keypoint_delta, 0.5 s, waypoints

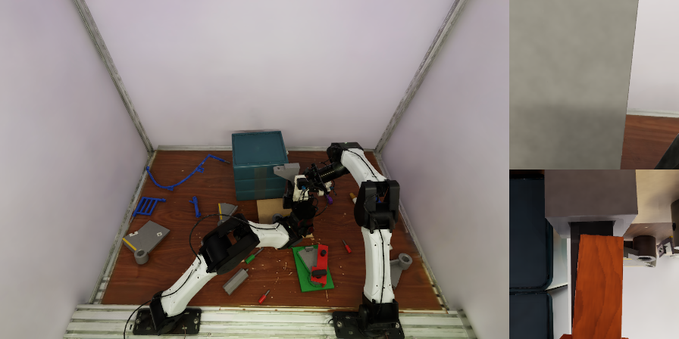R 176 756 549, -84 54 -11, 10 -4 -99, 30. L 146 715 535, -9 -2 100, 100 -1 9, 22. Camera 874, 0 77 64, 100 0 0

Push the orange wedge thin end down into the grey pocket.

R489510501503497470497500529 L500503499480501499525500503
